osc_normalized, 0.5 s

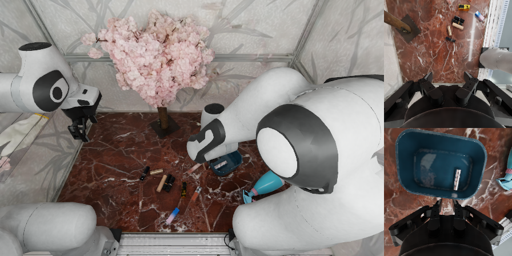R 348 -149 100, 0 1 -100, -81 -59 -1, 29. L 333 311 329, 1 2 -100, -100 -2 -1, 85. Camera -117 -76 872, 65 0 -76, 0 -100 -1

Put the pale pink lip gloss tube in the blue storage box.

[-0.021, 0.273, -0.135, -0.004, 0.002, 0.092, 0.33, 0.000, 0.000, 0.000, 0.000, 0.000, 0.000, -1.00]
